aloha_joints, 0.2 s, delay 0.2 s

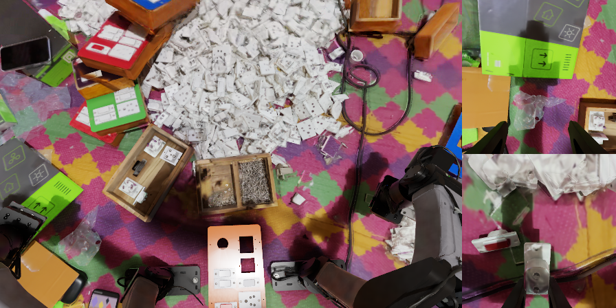R joints -42 89 56 -56 12 80, 173 -391 68, -12 -17 -98, -84 54 1, 24. L joints 58 73 70 -62 0 -1, 150 448 202, 21 36 -91, 86 -51 0, 65. Camera 149 7 769, 25 -1 -97, -4 -100 0
[1.017, 1.275, 1.222, -1.081, 0.002, -0.020, 0.71, -0.738, 1.553, 0.986, -0.970, 0.217, 1.404, 0.26]

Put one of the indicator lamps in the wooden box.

[1.017, 1.275, 1.222, -1.081, 0.002, -0.020, 0.70, -0.641, 1.493, 0.965, -1.029, 0.204, 1.355, 0.00]
